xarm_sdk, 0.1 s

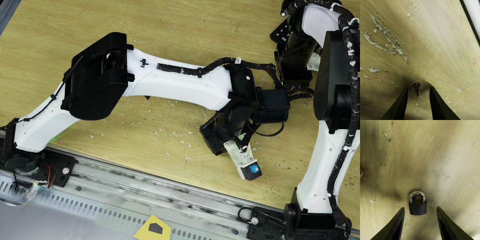R 348 -220 29, -4 -1 -100, -95 -30 4, 56. L 152 -109 18, -1 2 -100, -69 73 2, 36. Camera -207 -111 854, 42 12 -90, 27 -96 0
right.set_servo_cartesian([347.7, -219.8, 29.5, 177.8, 0.3, -72.5])
right.set_gripper_position(528)
left.set_servo_cartesian([151.7, -109.1, 17.8, 178.8, 0.5, -136.5])
left.set_gripper_position(337)

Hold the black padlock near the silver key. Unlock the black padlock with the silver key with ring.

right.set_servo_cartesian([351.2, -214.9, 29.3, 179.1, 0.3, -71.6])
right.set_gripper_position(529)
left.set_servo_cartesian([152.7, -109.5, 8.4, 178.0, 1.0, -136.6])
left.set_gripper_position(340)
